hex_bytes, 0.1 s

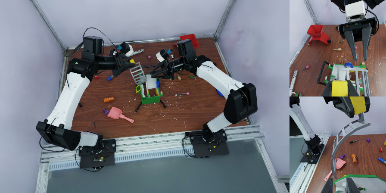R 27 652 458, -95 21 -25, -22 15 96, 16. L -72 585 472, 82 45 36, 32 17 -93, 15. Camera 936, -2 89 46, 100 2 0

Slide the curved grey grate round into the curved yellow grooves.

800800800800800800CFA800800800800800800FFF
